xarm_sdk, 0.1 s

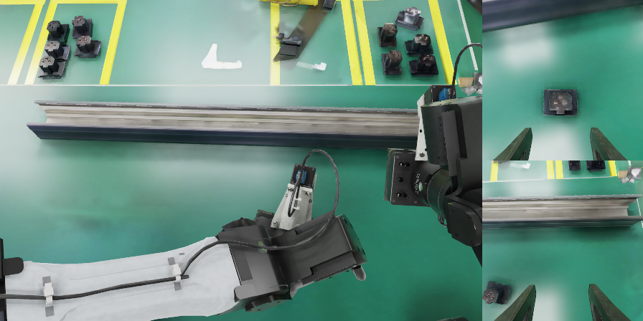R 248 -200 167, 58 -4 -82, -4 -100 1, 54. L 180 -36 84, 55 -17 -82, -25 -97 4, 58. Camera -5 1 699, 44 7 -89, 4 -100 -6
right.set_servo_cartesian([247.8, -200.4, 166.8, 179.1, -35.2, -2.1])
right.set_gripper_position(502)
left.set_servo_cartesian([179.8, -36.2, 84.3, 177.4, -35.0, -13.1])
left.set_gripper_position(531)

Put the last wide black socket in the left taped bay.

right.set_servo_cartesian([247.7, -200.6, 167.0, 179.1, -35.2, -2.0])
right.set_gripper_position(501)
left.set_servo_cartesian([181.9, -44.3, 80.1, 178.4, -36.3, -12.7])
left.set_gripper_position(539)
